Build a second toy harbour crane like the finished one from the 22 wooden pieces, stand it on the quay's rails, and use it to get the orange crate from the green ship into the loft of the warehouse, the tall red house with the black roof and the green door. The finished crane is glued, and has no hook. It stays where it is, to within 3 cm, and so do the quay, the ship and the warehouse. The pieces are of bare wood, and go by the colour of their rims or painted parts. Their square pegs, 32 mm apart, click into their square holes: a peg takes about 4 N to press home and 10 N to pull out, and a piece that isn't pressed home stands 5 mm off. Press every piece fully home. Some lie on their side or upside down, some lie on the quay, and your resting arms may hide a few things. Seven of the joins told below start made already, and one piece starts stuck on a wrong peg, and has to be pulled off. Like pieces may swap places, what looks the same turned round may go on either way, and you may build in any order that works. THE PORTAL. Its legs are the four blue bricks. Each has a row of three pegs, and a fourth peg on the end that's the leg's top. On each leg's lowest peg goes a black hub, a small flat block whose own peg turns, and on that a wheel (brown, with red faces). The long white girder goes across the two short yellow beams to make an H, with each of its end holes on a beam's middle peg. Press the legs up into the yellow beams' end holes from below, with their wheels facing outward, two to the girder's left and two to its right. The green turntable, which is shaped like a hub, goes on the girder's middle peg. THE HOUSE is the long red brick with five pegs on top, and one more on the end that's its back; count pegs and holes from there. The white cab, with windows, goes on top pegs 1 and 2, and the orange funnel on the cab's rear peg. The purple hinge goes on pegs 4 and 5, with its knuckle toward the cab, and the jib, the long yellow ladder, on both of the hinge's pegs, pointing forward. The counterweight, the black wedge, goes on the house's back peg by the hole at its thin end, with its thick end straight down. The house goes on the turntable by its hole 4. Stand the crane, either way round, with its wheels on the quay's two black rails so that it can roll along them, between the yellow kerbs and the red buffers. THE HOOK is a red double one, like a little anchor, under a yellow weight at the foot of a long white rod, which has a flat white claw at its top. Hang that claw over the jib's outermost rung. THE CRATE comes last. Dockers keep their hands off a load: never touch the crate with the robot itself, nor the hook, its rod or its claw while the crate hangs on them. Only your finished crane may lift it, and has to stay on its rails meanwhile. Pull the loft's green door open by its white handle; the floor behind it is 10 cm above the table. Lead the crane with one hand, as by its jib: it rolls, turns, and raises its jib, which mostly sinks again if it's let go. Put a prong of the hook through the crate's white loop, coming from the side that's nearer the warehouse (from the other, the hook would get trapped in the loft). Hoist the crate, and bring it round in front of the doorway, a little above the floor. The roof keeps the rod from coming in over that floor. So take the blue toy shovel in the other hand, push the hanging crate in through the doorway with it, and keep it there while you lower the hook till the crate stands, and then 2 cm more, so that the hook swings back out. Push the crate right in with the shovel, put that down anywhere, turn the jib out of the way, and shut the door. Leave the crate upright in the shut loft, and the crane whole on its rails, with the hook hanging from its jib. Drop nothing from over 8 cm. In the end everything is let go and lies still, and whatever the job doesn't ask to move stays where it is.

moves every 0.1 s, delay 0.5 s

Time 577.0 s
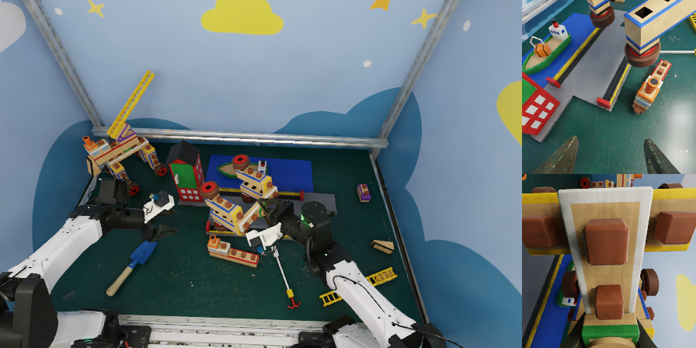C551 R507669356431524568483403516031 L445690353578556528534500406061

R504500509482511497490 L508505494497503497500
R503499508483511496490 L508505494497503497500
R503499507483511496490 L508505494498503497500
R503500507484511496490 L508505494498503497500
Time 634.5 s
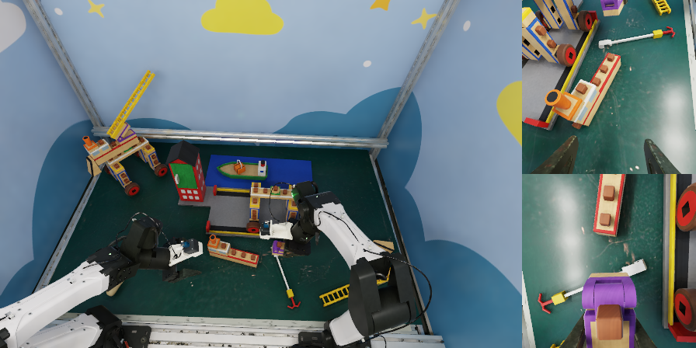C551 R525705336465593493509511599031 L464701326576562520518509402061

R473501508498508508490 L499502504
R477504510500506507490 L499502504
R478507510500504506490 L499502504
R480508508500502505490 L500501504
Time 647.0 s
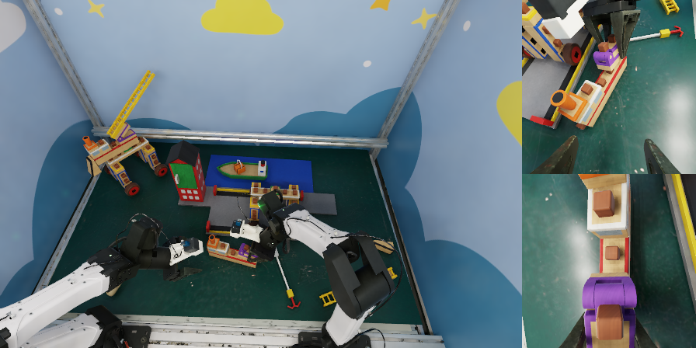C551 R501716337449586490521524595031 L464702328575562523521511403061

R499507497
R499506497
R501508497501500494490
R502509497504500490490
R502510497506500486490
R503511497506500484490
R504511498506501484490
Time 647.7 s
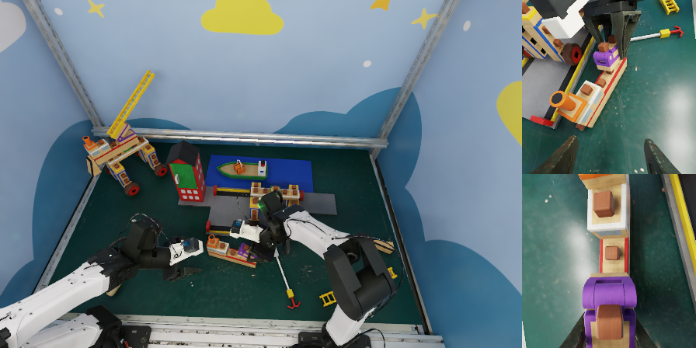C551 R500716337449585491522523595031 L464702328575562523521511403062

R505512498505501483490
R506512498506501483490
R506512499506500482490
R509514497502501484490
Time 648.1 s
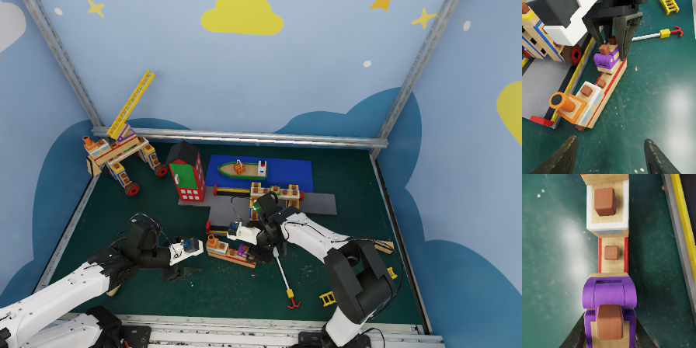C551 R500716336455589496523516596031 L464702328575562523521511403062

R513516495498501487490
R518520491494501487490
R523525487492501486490
R528529483490501486490
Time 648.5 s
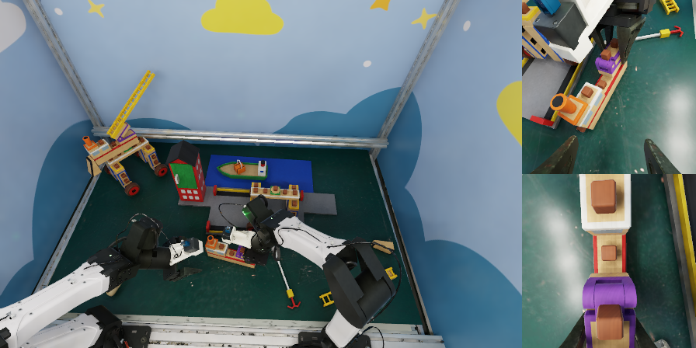C551 R499717336465594503525507597031 L464702328575562523521511403062

R533533478489502486490
R533533480487502485490
R532533480484501483490
R529532481484501480490
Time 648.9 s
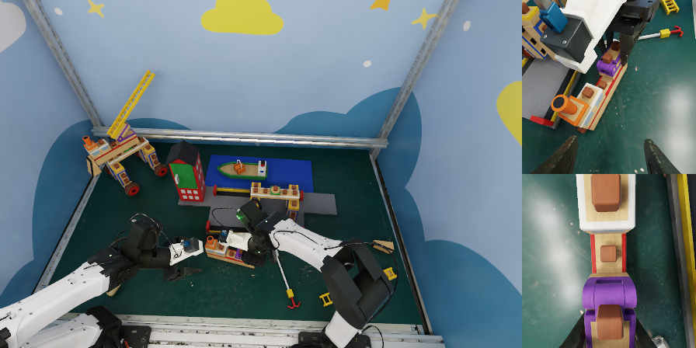C551 R499718336472596507525500597031 L464702328575562523521511403062

R527532482485501478490
R529531479489500479490
R531530478493500480490
R531530478494501484490
R531529478495501487490
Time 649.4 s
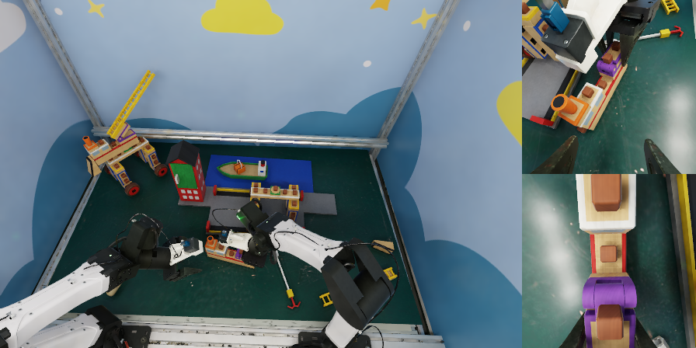C551 R499718336472596506525501597031 L464702328575562523521511403062

R523521487495501494490
R515512495494501499490
R508505500495501500490
R502498502497500502490
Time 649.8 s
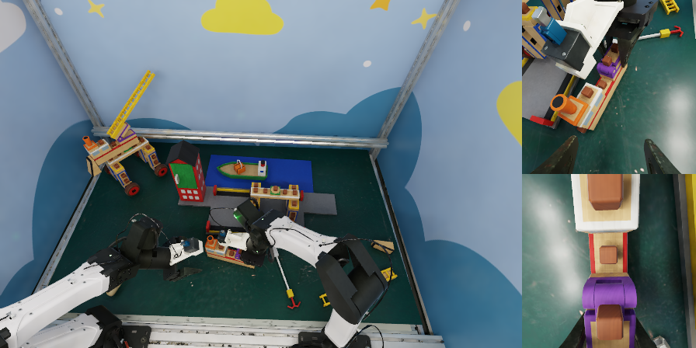C551 R499719336476597506525501597031 L464702328575562523521511403062

R501497502496499497490
R501496502494499492490
R501496502496499494490
R501495504501500498490
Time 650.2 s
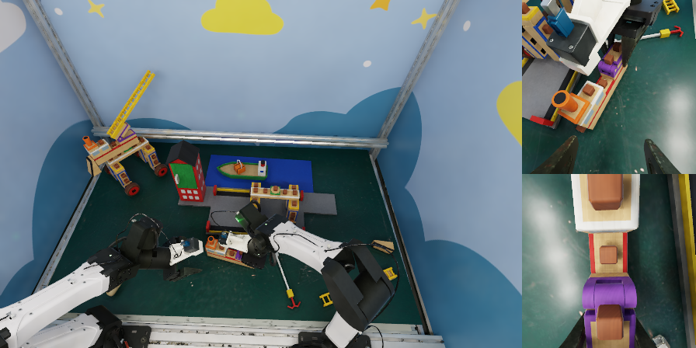C551 R500718336472596509526499597031 L464702328575562523521511403062

R502495503
R502495503
R502495503
R502495504
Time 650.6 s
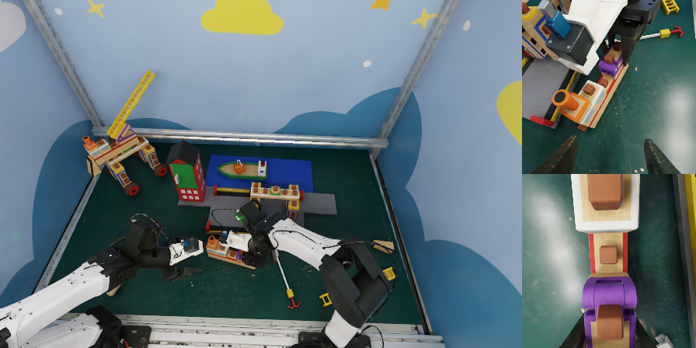C551 R500718335475597505526502596031 L464702328575562523521511403062

R502495504
R502495504
R502495503
R502495503
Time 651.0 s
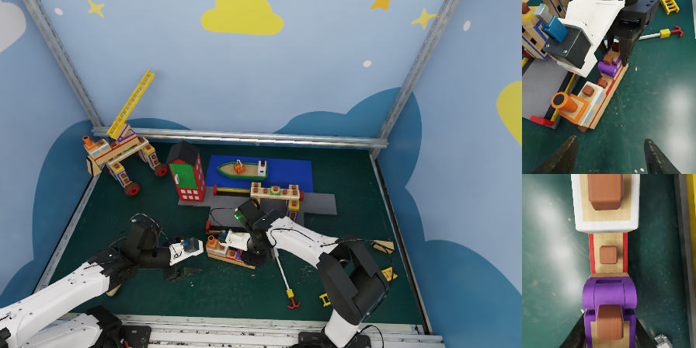C551 R500718336475597504526502597031 L464702328575562523521511403062

R502495503
R502496503
R502497503
R502497502
R502497503
R502497502
R501496503
R502496503
R502496503
R501496503
R501497503
R501497503501499500527
R501496503501499500527
R501496503501500500524
R501497502
R502498502
R502498502
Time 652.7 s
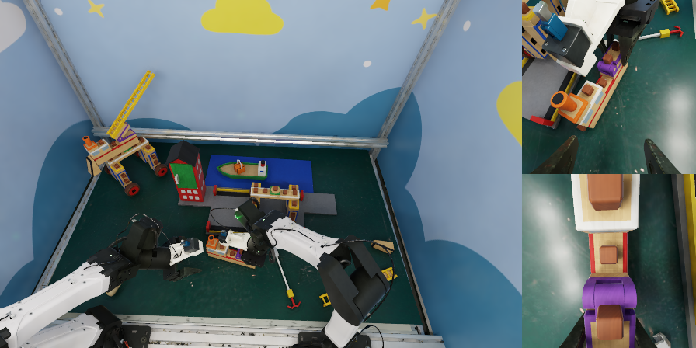C551 R500718336475597505526502597032 L464702328575562523521511403062

R505486502
R508474501
R512461499500501499500
R514452500500502499500
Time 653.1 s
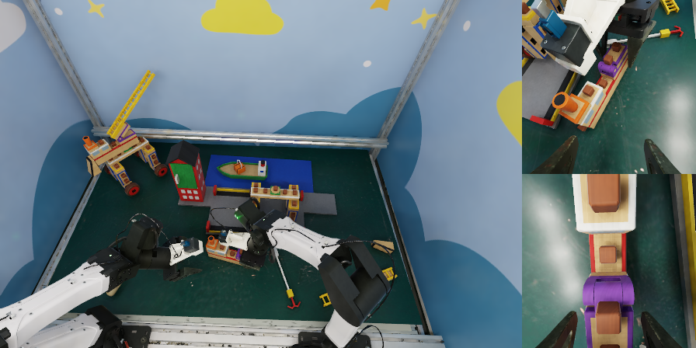C551 R500718336475597506526501597057 L464702328575562523521511403062

R521455500500510498500
R527463498499517497500
R532474496499523496500
R533478498499527495500
R534482501500529496500
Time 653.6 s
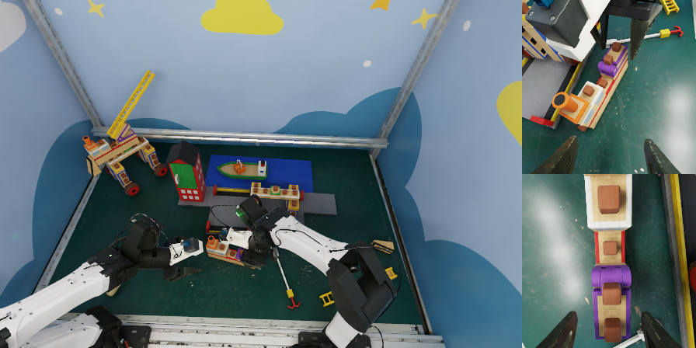C551 R501711335474596507527500596057 L464702328575562523521511403062

R535486501500531496500
R536489501501531497500
R538493499500531497500
R540497498500531497500
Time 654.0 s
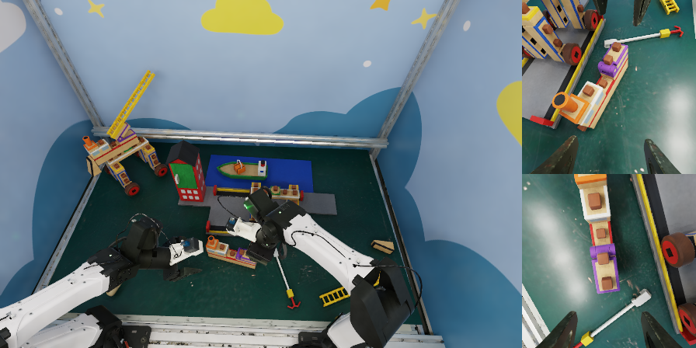C551 R505700334474596511537499593057 L464702328575562523521511403062

R541498499500531497500
R542500499501531497500
R543501499502530498500
R545503499502530498500
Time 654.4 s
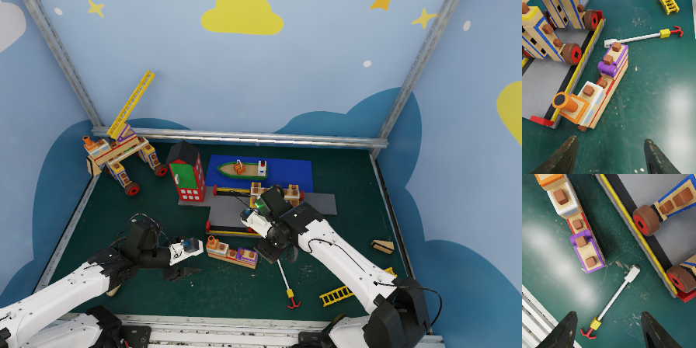C551 R515693334478595521563497578057 L464702328575562523521511403062

R546504499502530498500
R547505499502530498500
R547506499502530497500
R547507498502529497500
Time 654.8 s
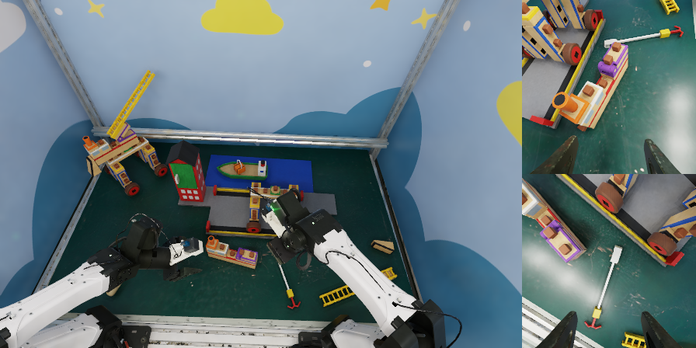C551 R525691332484595528582497557057 L464702328575562523521511403062

R546508498502529497500
R546509497502529497500
R545509498502529497500
R543509498502528498500
